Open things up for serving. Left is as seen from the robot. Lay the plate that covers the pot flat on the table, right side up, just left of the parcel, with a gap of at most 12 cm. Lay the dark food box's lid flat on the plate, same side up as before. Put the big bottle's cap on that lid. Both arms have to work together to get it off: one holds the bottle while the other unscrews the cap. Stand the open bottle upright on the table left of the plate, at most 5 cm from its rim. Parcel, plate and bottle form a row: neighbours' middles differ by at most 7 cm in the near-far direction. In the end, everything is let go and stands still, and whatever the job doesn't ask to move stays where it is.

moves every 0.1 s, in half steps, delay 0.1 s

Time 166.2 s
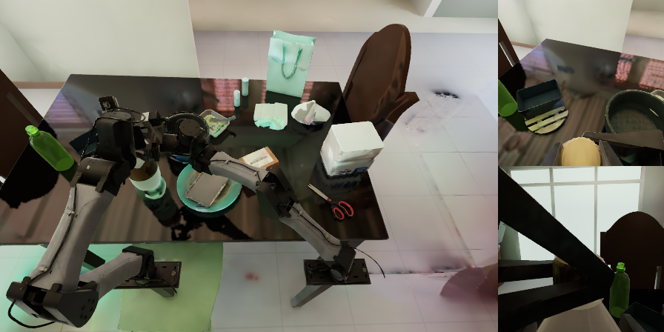C555 R411647375403476493492501600066 L411636378459536584591503542030

R497500495 L492498490505462495490
R497500493 L494498490505474495490
R497500493 L494494490503484497490
R497500493 L496490493502490499490
R499500496 L497484493502492500490
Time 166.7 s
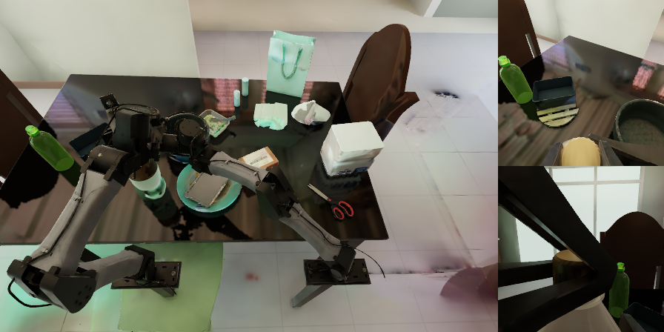C555 R411647375403476493493501600066 L411635378446536577582501557030

L499478496504494499490
L499474496504494499490
L501478496504494499490
L500478498504494499490
L500478498
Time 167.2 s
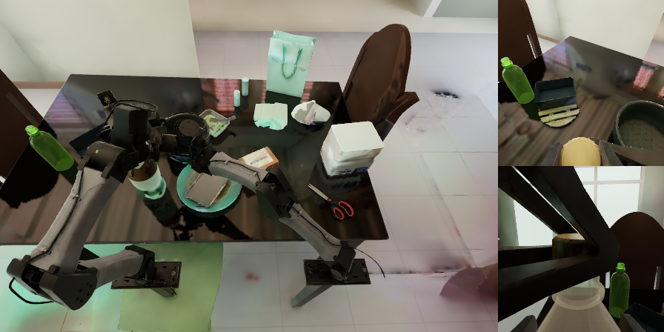C555 R411647375403476493493501600066 L411632378446536576582501557030

L499482498
L491486494501492502490
L487490493501490502490
L485490492503490503490
L485488492503490503490
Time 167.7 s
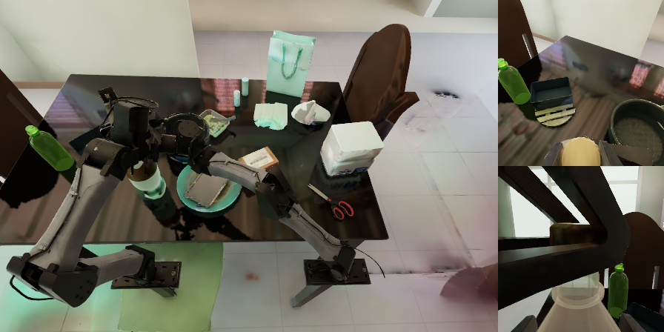C555 R410647375403476494494501600066 L412631378449537577583500555030

L485488494503490503490
L487488495503490503490
L487490495503490503490
L489494495503490503490
L491496496501494502490
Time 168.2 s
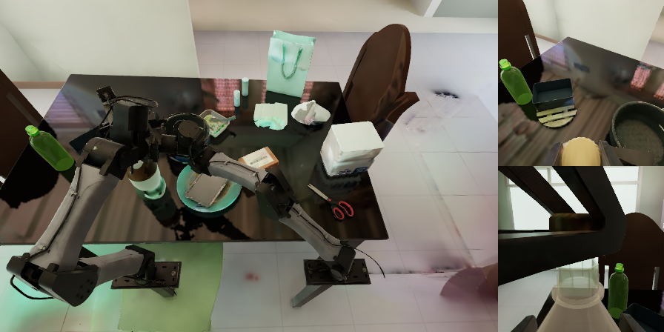C555 R410647375403475494494501600066 L411630378447536577582500557030

L495498497
hold
hold
hold
hold
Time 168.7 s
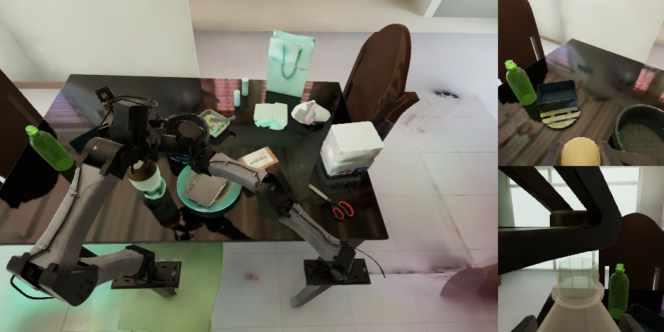C555 R410647374403475494493501600066 L411629377445535576581500559030

R500500500500500498527 L502496500500510500490
R500500500499500498527 L502490500500520500490
R500498502499500498517 L506482501500536498490
R501492504 L508472502502548499490
R501486504 L518468504504556499490
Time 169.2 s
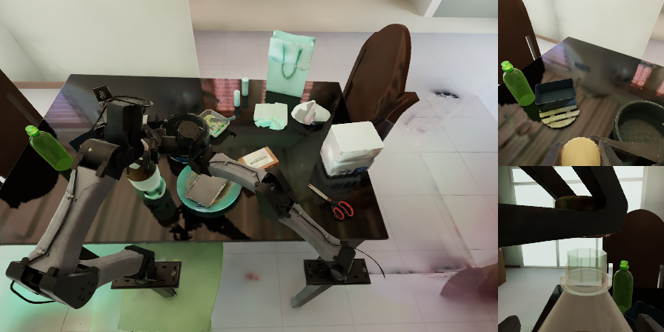C555 R410649373403477492491502600092 L409629377449537578584501554030

R501482504 L531468509504562499490
R501480502 L543474508504560501490
R503478503503504505500 L550474506506556499490
R510472502503504505500 L557468495508550500490
R518466504503504505500 L555468484510542500490
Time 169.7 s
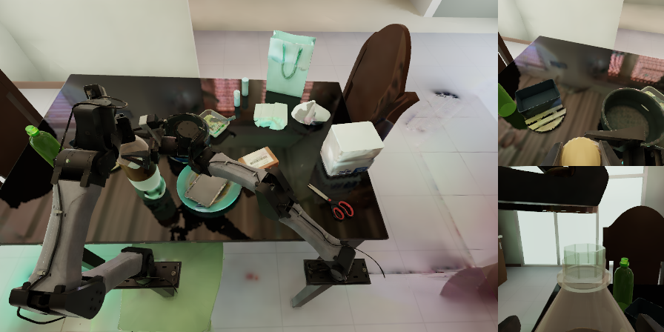C555 R410649374403478492491503600092 L410627376471540587595500532030

R539458507503504505500 L555468478510536500490
R560444506504502507500 L552472471508532500490
R584434510506502510500 L548478472504530501490
R598424513509504514500 L545480474504528501490
R592424509511502515500 L538484476504524501490
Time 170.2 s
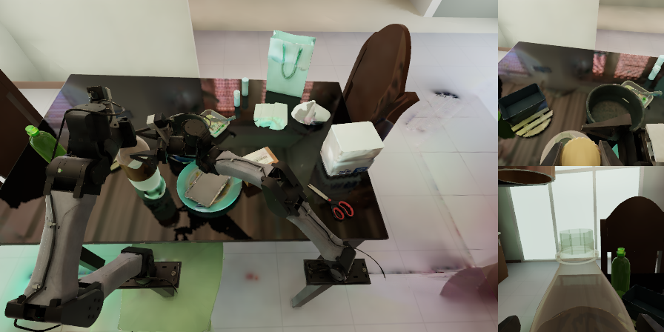C555 R417651375402484494493506600092 L416625372483539590598499519030

R591426513511504515500 L538486476504524501490
R591434513510504511500 L537484476504522499490
R594444518508506508500 L537482476504522499490
R571448513508504508500 L531482481506520499490
R571448515509506506500 L531484483506518499490
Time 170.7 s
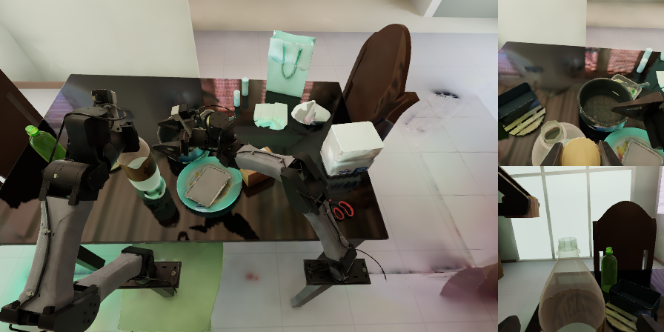C555 R434645380401484498497506600092 L421624369490540591599500512030

R572456515509506504500 L533488481504520499490
R586460518508508502500 L538490480504522501490
R570460518510506502500 L531490483504518499490
R573462521510508502500 L536498486504518499490
R574468517509506498500 L542508489504518499490
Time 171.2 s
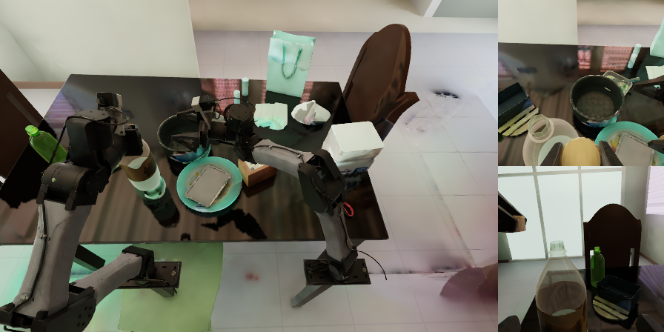C555 R448641385401485503502505600092 L425625367495541591600500505030

R584478520505508495500 L549518493502520499490
R568476518505506495500 L536520496502514500490
R570478518505506495500 L536528504502510499490
R570482517504506493500 L543536508503508497490
R582490519502508490500 L553544512503510497490
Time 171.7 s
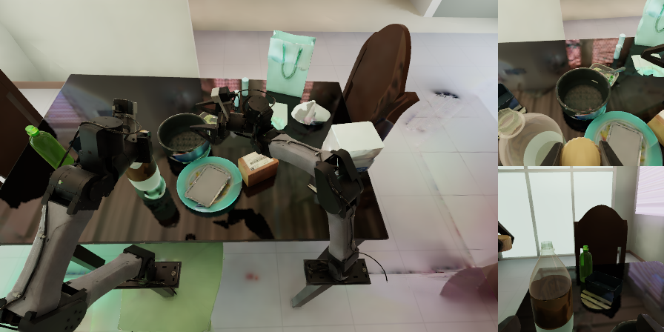C555 R462637390401487508508503600092 L433630366504544590600502494030

R566488518503506495500 L540524514508506494490
R558486514505506495500 L541522518510506492490
R549490510503504495500 L549526520510506492490
R552494508502504492500 L559538520508510492490
R540492505 L559544522506510491490
